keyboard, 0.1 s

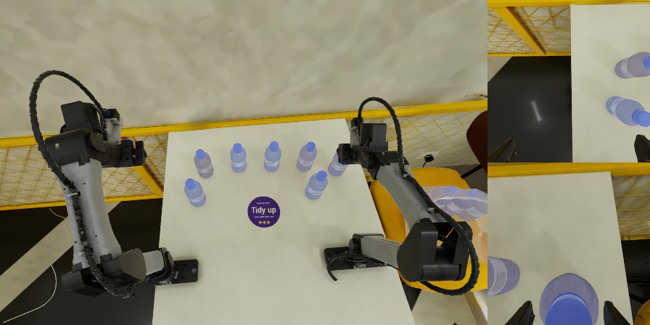R 341 767 477, -1 78 63, 100 0 2, 56. L -341 604 367, -4 89 46, 100 0 9, 93. Camera 919, -2 87 49, 100 3 0

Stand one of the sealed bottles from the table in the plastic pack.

R> x40
